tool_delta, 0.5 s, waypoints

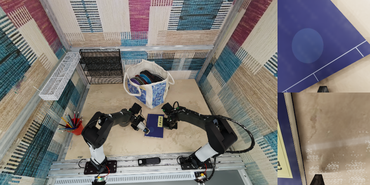R 207 848 375, -11 99 4, 97 11 -20, 0. L 33 851 387, 54 84 0, -63 41 -66, 0. Camera 869, 0 76 65, 100 0 0

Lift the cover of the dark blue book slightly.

R486464502501496496500 L502497514500497498500
